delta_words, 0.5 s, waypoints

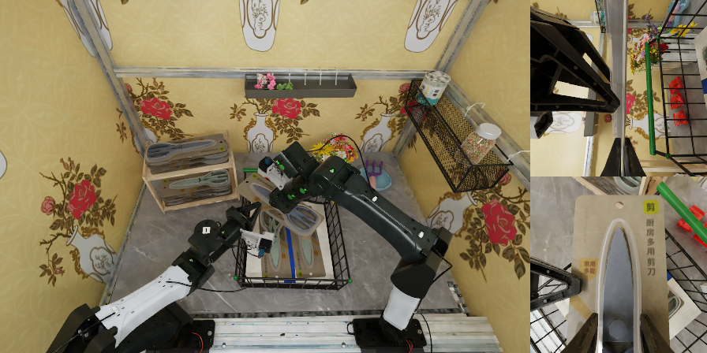R 34 608 421, -40 85 35, 66 0 75, 38. L -23 624 405, 66 0 75, 1 100 -1, 3. Camera 884, 0 77 64, 100 0 0

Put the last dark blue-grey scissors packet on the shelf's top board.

R right 1 down 2 tipaway 0 close 38 L right 3 down 2 away 4 tipnear 1 tipleft 1 close 3
